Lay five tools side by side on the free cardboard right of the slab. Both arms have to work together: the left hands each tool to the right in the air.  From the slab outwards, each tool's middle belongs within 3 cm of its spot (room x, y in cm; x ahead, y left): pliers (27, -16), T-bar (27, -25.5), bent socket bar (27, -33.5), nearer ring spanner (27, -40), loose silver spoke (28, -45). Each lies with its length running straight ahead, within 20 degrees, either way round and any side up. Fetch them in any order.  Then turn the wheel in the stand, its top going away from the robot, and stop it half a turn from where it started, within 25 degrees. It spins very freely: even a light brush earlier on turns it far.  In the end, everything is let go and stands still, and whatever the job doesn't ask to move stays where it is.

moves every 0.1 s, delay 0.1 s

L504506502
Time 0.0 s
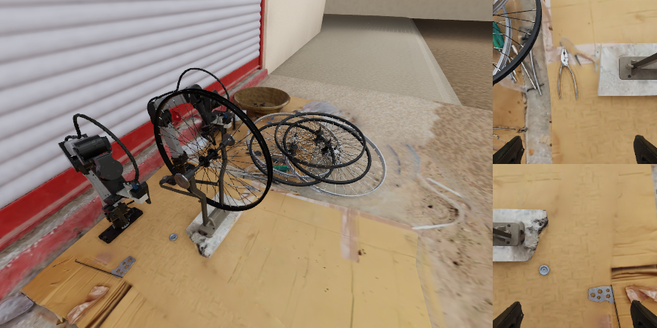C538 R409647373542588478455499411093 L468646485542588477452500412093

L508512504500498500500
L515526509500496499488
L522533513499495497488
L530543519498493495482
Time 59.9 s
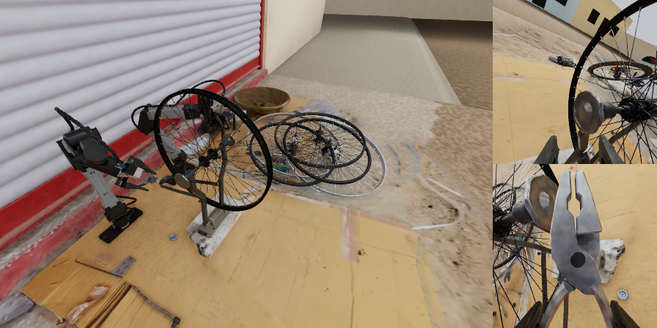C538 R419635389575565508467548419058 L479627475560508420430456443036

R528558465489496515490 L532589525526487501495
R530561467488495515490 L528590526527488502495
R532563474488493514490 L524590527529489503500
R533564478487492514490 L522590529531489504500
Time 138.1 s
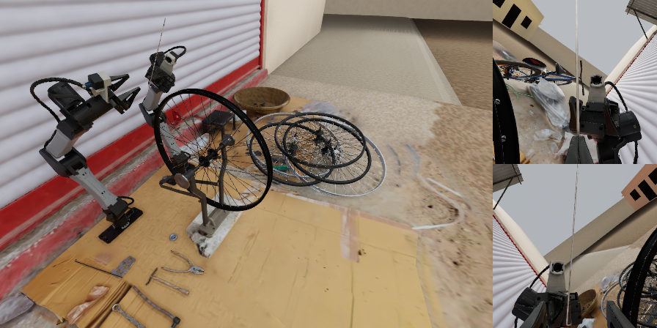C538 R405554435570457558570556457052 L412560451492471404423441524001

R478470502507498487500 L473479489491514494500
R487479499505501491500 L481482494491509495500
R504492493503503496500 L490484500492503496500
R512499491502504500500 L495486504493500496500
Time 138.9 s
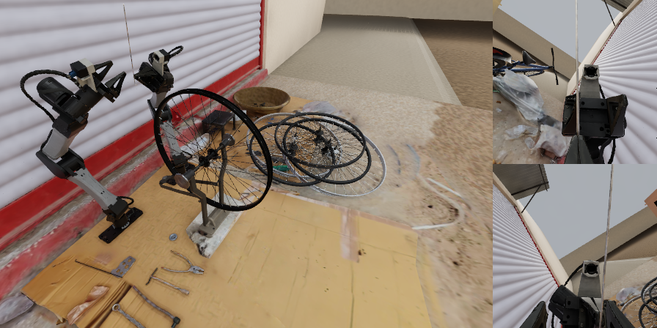C538 R398548438563449559577551462052 L405557446476467408426444539001

R512499492502504500500 L498492504496499497500
R511499492502504500500 L498492504496499498500
R511499492502504499500 L496491506496499497500
R511499492502504500500 L498492504496499498500
R511499492502504500500 L498492504496499498500
R511499492502504499500 L498492505496499497500
R511499492502504500500 L499492504496499498500
R511499492502504500500 L498492504496499498500
R511499492502504500500 L497492504496499498500
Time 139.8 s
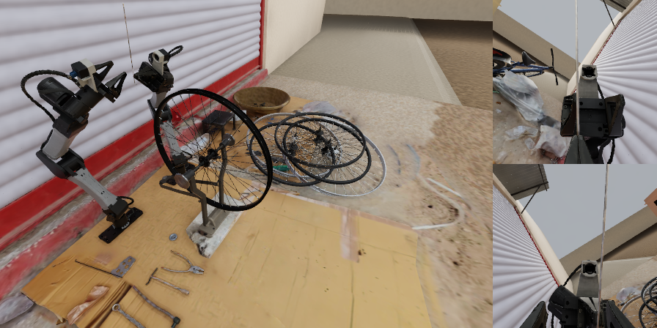C538 R398548438563449559577551462052 L405556446476467409426445539001

R511499491502504500500 L498493504496499498500
R511499492502504500500 L499493504496499498500
R510499493502504499500 L500493503496499498500
R508498493501503499500 L499493503497499498500
R507499493501504499500 L499494503497499498500
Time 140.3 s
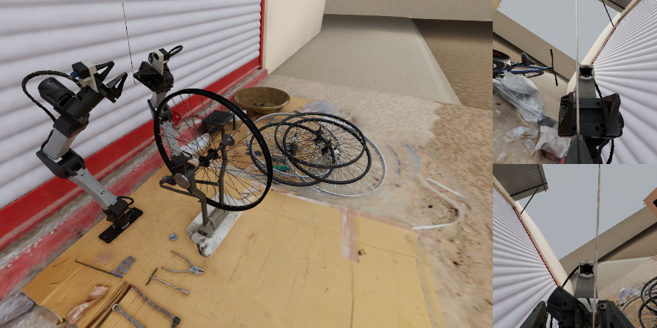C538 R399548437563449559577551462052 L404556446476466409426446539001

R507499494501503499500 L498494503497499498500
R506499495 L498494504497499498500
R506499495 L498494503497499498500
R506499495 L499494503497499498500
R506499495 L499494504497499498500
R506499495 L499494504497499498500
R506499495 L498494504497499498500
R506499495 L498494503497499498500
R506499495 L498494503497499498500
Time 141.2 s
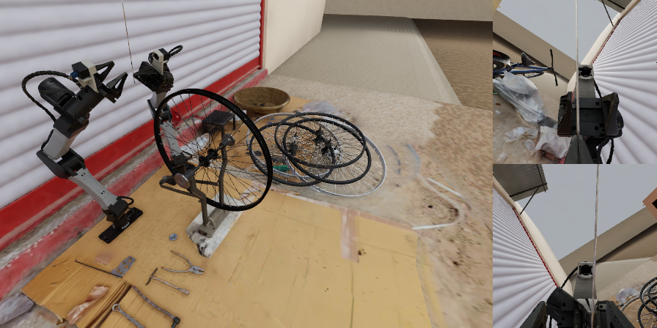C538 R399548437563449558577551461052 L404556446476466409426446539001

R505499496 L498494503497499498500
R503499498 L499494504497499498500
R500498499 L499494504497499498500
L499494504497499498500
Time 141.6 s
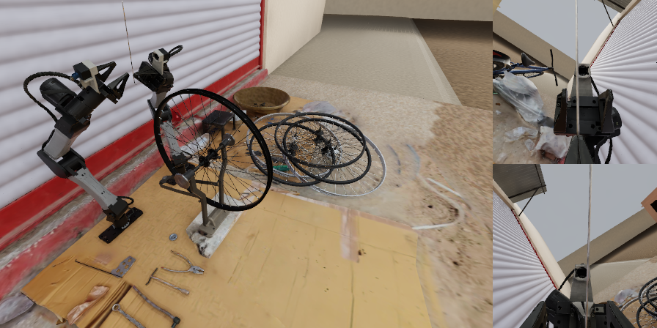C538 R401548436564449557576552461052 L404556446476466409426446539001

L498494503497499498500
L498494503497499498500
R505497502 L498494503497499498500
R511496504501501500500 L499494504497499498500
R521492510 L499494504497499498500
R529489514501502501500 L499494503497499498500
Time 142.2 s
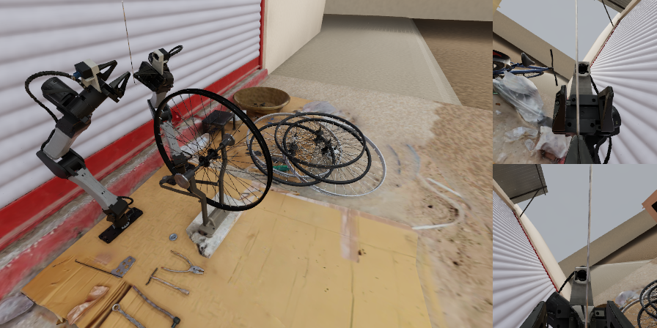C538 R403546438563448557577551462052 L404556446476466409426446539001

R529489513501504502500 L498494503497499498500
R527491510500506502500 L498494503497499498500
R516496503500506502500 L499494504497499498500
R508500500499505501500 L500494503497499498500
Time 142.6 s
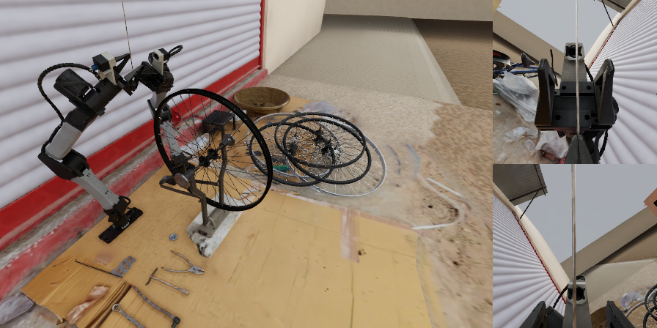C538 R415544442565449556575554463052 L404556446476466409426446539001

R496499498499504500500 L499494503497499498500
R491496500 L498494503497499498500
R489495501499500498495 L498495504497499499500
R488495502499500497495 L499495504497499499500
